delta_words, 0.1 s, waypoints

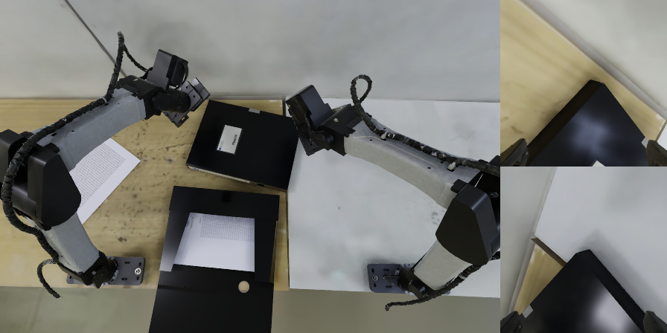R 145 637 341, -1 84 54, 42 49 -76, 93. L -172 638 415, 23 86 45, 74 -45 50, 93. Camera 737, -2 95 33, 100 2 0

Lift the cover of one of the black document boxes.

R left 4 down 13 away 2 ccw 1 open 1 L right 9 down 11 away 7 tipaway 1 cw 2 tipright 1 open 1
